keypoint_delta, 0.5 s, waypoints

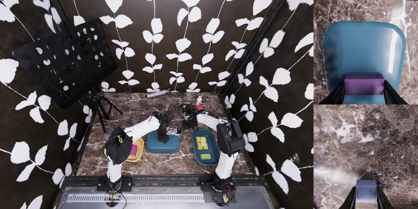R 247 878 481, -5 98 20, 97 0 26, 32. L 66 811 362, 21 98 0, 1 0 -100, 62. Camera 899, 1 78 62, 100 -2 0

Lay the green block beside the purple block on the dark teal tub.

R500480500488500498512500504 L499499500501500485501501513
